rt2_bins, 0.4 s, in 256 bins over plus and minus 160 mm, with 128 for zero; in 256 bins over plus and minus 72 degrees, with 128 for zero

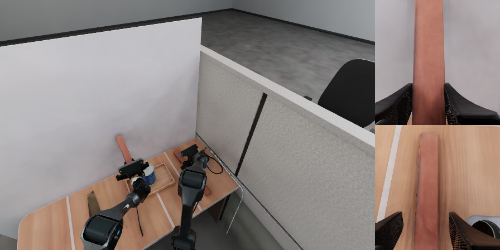R 358 -384 59, 52 4 -86, 7 -100 0, 56. L 443 -65 191, 98 2 -19, 2 -100 2, 35. Camera -177 -71 973, 63 -36 -69, -49 -87 0

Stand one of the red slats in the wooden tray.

0 128 128 128 128 128 128 113 128 128 128 128 128 128 255
